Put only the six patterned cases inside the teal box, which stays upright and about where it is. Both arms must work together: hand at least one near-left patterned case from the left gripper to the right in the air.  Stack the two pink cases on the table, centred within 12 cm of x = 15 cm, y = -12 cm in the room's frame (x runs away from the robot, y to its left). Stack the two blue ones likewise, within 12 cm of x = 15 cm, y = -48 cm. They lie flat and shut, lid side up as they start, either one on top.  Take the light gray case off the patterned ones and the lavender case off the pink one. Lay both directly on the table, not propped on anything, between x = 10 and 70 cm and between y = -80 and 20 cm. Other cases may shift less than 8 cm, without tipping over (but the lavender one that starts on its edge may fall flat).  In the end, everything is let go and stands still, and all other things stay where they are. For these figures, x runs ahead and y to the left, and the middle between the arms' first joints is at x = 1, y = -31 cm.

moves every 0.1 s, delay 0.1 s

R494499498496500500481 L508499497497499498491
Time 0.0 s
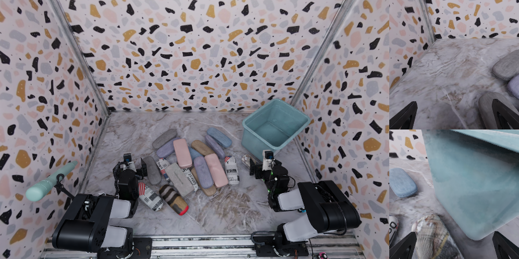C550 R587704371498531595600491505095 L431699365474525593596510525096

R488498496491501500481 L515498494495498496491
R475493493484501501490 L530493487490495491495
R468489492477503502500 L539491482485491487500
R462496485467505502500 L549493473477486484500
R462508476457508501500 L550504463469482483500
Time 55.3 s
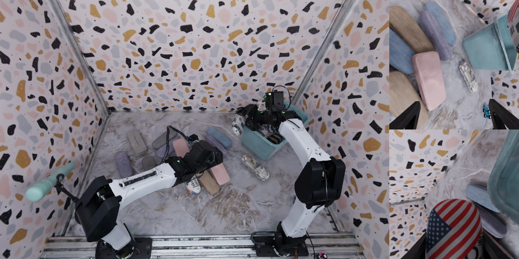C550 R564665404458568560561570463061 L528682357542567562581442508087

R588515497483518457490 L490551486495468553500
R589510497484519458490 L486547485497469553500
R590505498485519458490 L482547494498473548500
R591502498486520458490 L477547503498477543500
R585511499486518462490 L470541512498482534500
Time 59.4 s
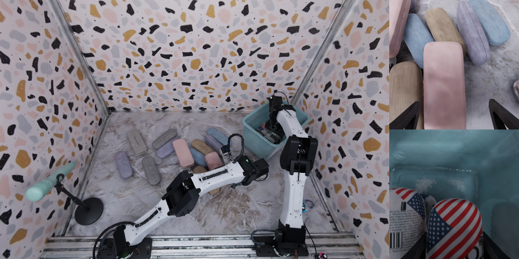C550 R621706413541589521564489424061 L538704360474572564592499539087

R505496501 L491501498499499504500
R504496501 L493500497499499504500
R504496501 L493500497499499504500
R504497500 L494500497499500503500
R504498500 L495500498499500503500
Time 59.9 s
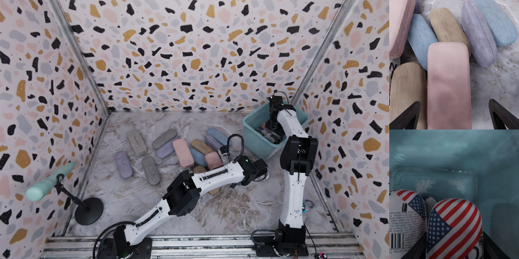C550 R621705413541589522564489424061 L537704361472572564591500541087

R503498499 L495501498499500503500
R503498499 L495500498
R504498499 L493504502
R504498499 L490509507500499502500
R505503501499500499490 L488515512
R508508502498500499490 L487516516501498500500
R509511503 L490510518
R510514502497501500490 L493507518
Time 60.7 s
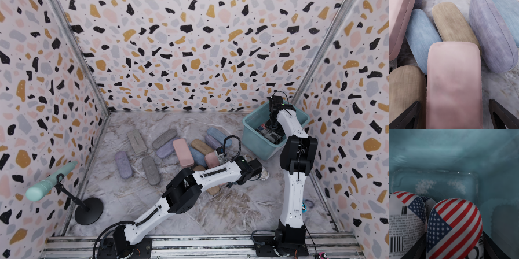C550 R622707414542588521564488424061 L532713365468572562590502544087

R507510501497501500514 L495503515
R502506501498500500514 L496501512
R499504498498500501513 L496499508
R498506496 L496496506
R495495494499499501500 L497492503
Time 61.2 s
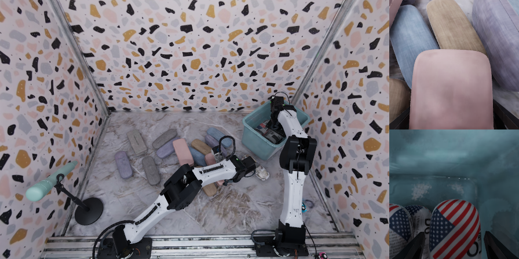C550 R624708415543588521563488423074 L531718371469571564590499544087

R491484491500498501500 L497491500
R486463487503497501500 L498490498499502501460
R481441483506496501500 L498490497499502501460
R475420483510495500500 L498489497499502500460
R472410482512495500500 L498489497499502500460
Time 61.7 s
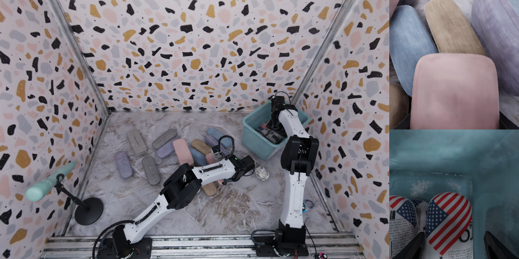C550 R622699412543587524564490424074 L531718371469571564590499544071

R471414477510494500507 L498490497499502500460
R473422473507494500507 L498490497
R473443453503483500500 L498478497
R471459434501472499500 L498467497
R469475421499461499500 L495446495
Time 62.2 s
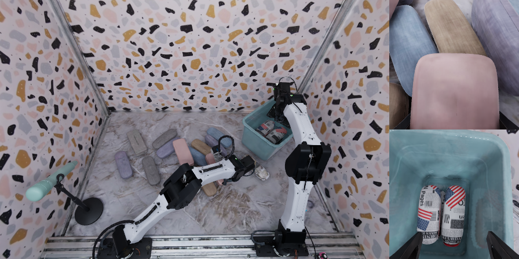C550 R612676399539585535574493433080 L530718371469571563590500544071

R467477433504454500500 L494426494
R466491447505450500500 L473438478497501497490
R466506452503449499500 L451456462496500496490
R466520457502448499500 L434476449494500495490
R468525460502448499500 L440487451496499490490
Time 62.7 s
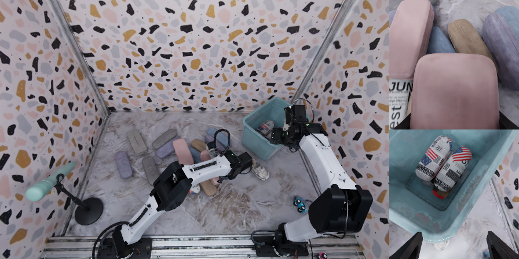C550 R602675371517586549598492481080 L516704362466572560590506544071

R468532465503447500500 L447495455497498486490
R468537468503446500500 L450499456497498486490
R468546473504446500500 L449500455497498486490
R468551477504446501500 L448500454497498486490
R470546494506459502500 L447501453496498487490
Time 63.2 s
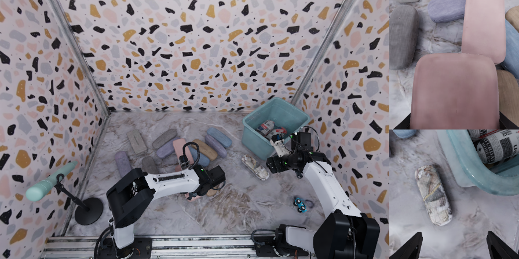C550 R595695355490589544592491539080 L490705343471578556589500546071

R473537510507472503500 L446502453496498487490
R478524519508483503500 L445504452495498488490
R481516518507489503500 L443506451494498490490
R484505512507493504500 L460519464495499493490
R487500506505495504500 L476533476495499496490
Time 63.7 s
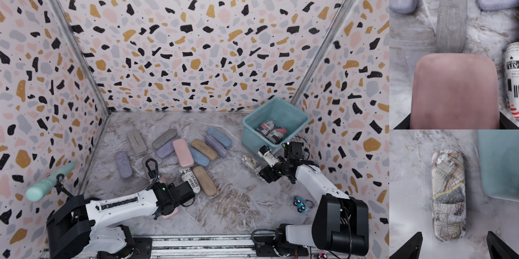C550 R591707359481588544582489556080 L467706326480582553587490548071

R489500501503496504500 L491536487495500499490
R488501498501496505500 L500530494497500497490
R488502496501496505500 L505515498499500495490
R488502495500496505500 L505507499500500495490
R488502495500496505500 L503504498499500496490
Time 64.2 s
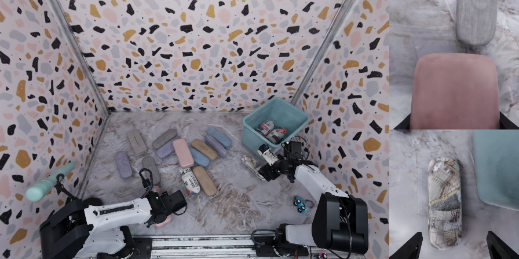C550 R591707361482586547582487556080 L464715324479584551587492549071

R488502495500496505500 L501503496
R488502494500496505500 L499504495
R488502494500496505500 L499504495
R488502494499496505500 L499504495
R488502495500496505500 L498504495
R488502495500496505500 L498504494
R488501495500496505500 L498503494
R488502494499496505500 L498504494
R488502494499496505500 L498504494
R488502494499496505500 L498503494
R488502494499496505500 L498504494
R488502494499496505500 L498504494
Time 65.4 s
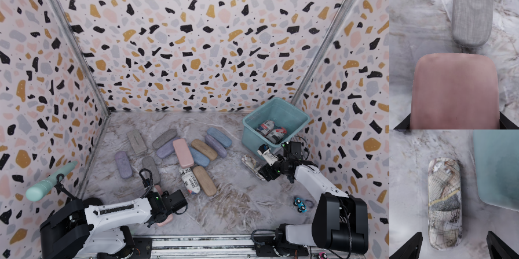C550 R590707361481586547581487557080 L465715324480584551587490549071

R490502494499497504500 L498503494
R493502495500498503500 L498503494
R496500497 L498504494
R498499499 L498503494
R499497500 L498504494
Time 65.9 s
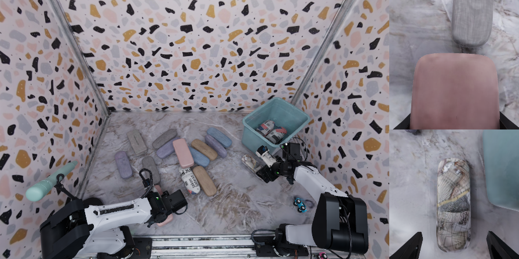C550 R588708359477586545580491559080 L465715324480584551587490549071

R499497500 L498504494
R499497501 L498503494
R500497500 L498503494
R499497500 L498504494
R499497500 L498503494
R498503504 L498510494
R496508507501499500500 L498516493497500499490
R493516511 L498520493497500499490
R493522514 L499520493497500498490
R493523515 L501513495498501497524
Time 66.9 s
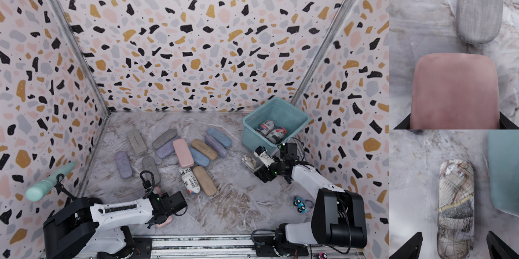C550 R586713361475586544579492561080 L464720323479584550587493549071

R495521518503502500500 L502508495498501497524
R497516518504502500500 L502504496498501497521
R499514518504503499500 L500504494497501498500
R500509515504503499500 L501493492497501498500
R500507512503503499500 L502482490497501498500
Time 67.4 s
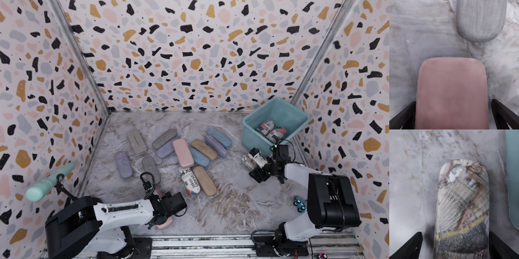C550 R583721365474586544578492563080 L464721324479584551586491549094

R502504508502503499500 L504459487497501498500
R503502505501504499500 L505440485497501498500
R504503503500503499460 L510447508493503499500
R504503501500503499460 L511463530489504501500
R503503501500503499460 L514480549485507503500
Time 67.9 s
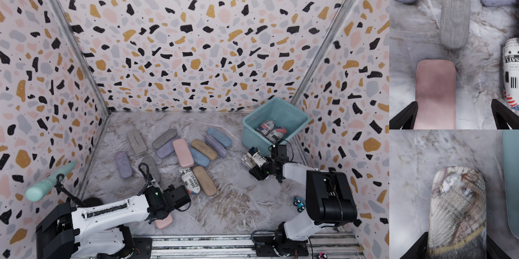C550 R583721367474585546578491562058 L470701329484585551584485552094

R503502501500503499460 L525484555484513501500
R503502501500503499460 L534482558485516498500
R503503501500503499460 L538479560487517496500
R506492498499503499490 L538479559486517495500
R508482495499503499490 L535480556485516496500
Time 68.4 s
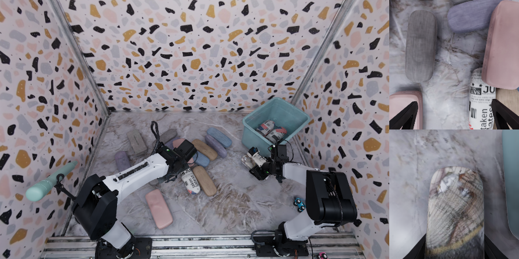C550 R583721367474585546578491562058 L481694358486591539588493547094

R511460489500503499490 L533481554485515496500
R514440486501503499490 L532482550485515496500
R503423491505511501490 L520503529487512498500
R489420493506518503490 L509523509489510499500
R479424495504528506490 L500531491489507500500
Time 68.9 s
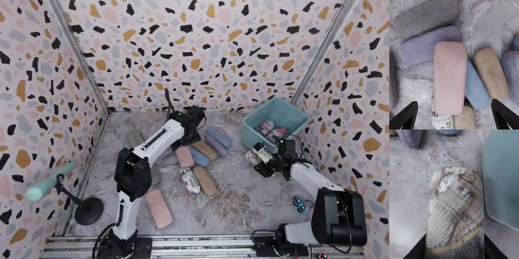C550 R583700364476582551581488557058 L492691382493595531592494539094

R477426499503536508490 L501527492492506499500
R491431512503546508490 L504517497496504498500
R503434522504552509490 L505510498497504497500
R520445534503555509490 L506505497498504497500
R530458543502556508490 L505504496498503497500
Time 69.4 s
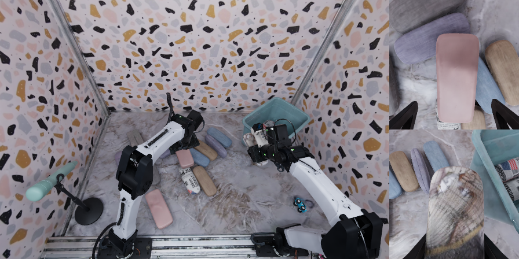C550 R572674369491578562598496520058 L491697381492596526593497537094

R542473552501555507490 L504504496498503498500
R548481556501553507490 L504504495497503498500
R556489559501549507490 L504503495497503498500
R563494559501547506490 L504503495497503498500
R564500556501542505490 L504503495497503498500
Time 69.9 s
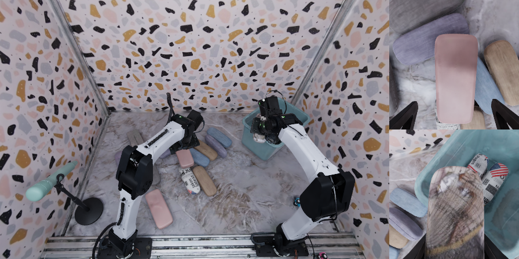C550 R585670394518581556593505463058 L491697381492596526593497537094

R561504554500538504490 L504503495497503498500
R553517546499532502490 L504503495497503498500
R546528539498527501490 L503503495498502498500
R531542523497519500490 L502503496
R520547516497513498490 L501502497
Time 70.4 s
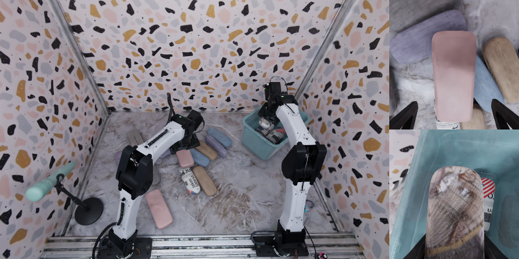C550 R601681415529585543575508434058 L492698380494597524594497535094

R514541512499510497490
R513534515502508497490
R513525515504507496490
R512520513504506496490
R512508511504506496490
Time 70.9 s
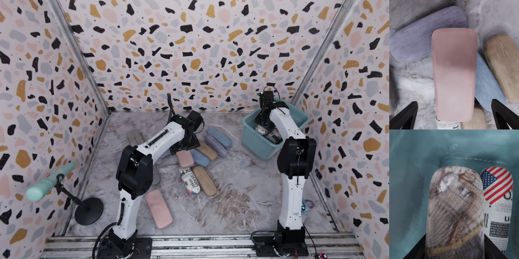C550 R602698417530588537572505431058 L492698379495597524594497535094

R513501509504506496490
R513497507504506496490
R513494506504505496490 L500498500
R512493506505505496490 L500498500
R512493506504505496490 L500497500
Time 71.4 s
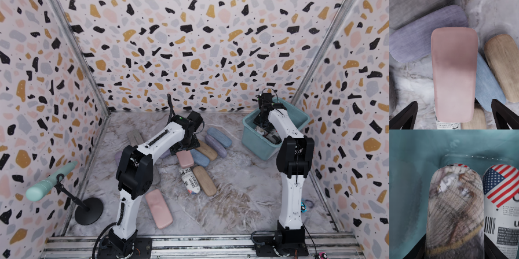C550 R602700418530588537572505430058 L492698379495597524594497535094

R512493505504505496490 L500497500
R512494505504505496490 L500497500
R512494504504505496490 L500497500
R512494504503505496490 L500497500
R513494504503505496490 L500497500
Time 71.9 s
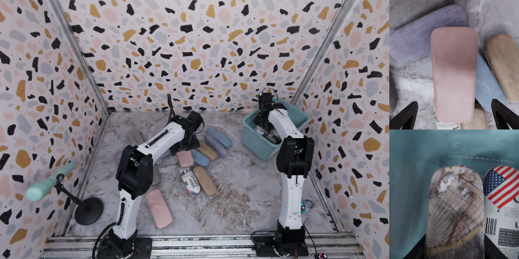C550 R602699418530588538572506430058 L492699379495597524594497535094

R512494503503505496490 L500497500
R512494503503505496490 L500497500
R512494503503505496490 L500497500
R513494503503505496490 L500497500
R512494503503505496490 L500497500
R510495504503504496490 L500497500
R510495504503504496490 L500497500
R509495504503504497490 L500497500
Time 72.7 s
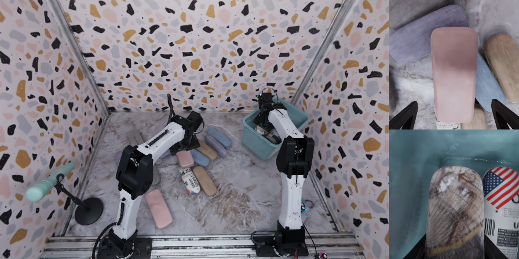C550 R602699418531587538571505430058 L492698379495597524594497535094

R509495503503504497490 L500497500
R509495503503504497490 L500497500
R509495503502503497490 L500498500
R509496503502503497490 L500498500
R508496503502503497490
R508496503502503497490
R509495503502503497490
R509502505502503497490 L499505501501500501495
R510508507502504497490 L499512503502500501495
